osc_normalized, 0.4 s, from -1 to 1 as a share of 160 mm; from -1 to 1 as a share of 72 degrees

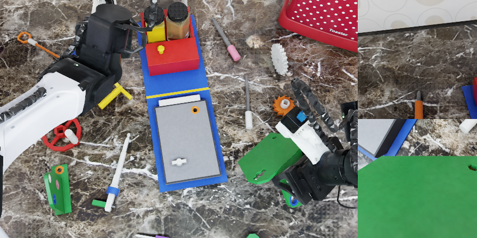R 184 -205 111, 19 47 -86, 65 -72 -24, 74. L 480 153 155, 86 16 -49, 6 -98 -21, 30. Camera 1 -2 853, 36 1 -93, 0 -100 -1

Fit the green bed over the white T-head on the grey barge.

[-0.037, 0.206, 0.196, 0.146, 0.285, -0.267, 0.31, -0.356, -0.068, 0.589, 0.188, -0.007, -0.234, 0.34]
